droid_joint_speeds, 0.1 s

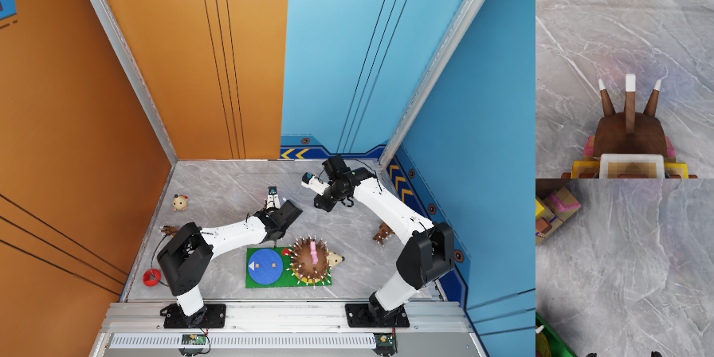R joints 22 95 85 -57 -7 -29, 349 -136 179, 29 25 -92, 78 -62 8, 30. L joints -52 99 66 -23 -39 -44, 338 40 136, 77 4 -64, 6 -100 1, 31. Camera -124 56 884, 65 0 -76, 0 -100 -1

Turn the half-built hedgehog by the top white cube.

[0.00, 0.00, 0.00, 0.00, 0.00, 0.00, 0.68, -0.02, 0.03, -0.07, 0.09, -0.01, -0.02, 1.00]
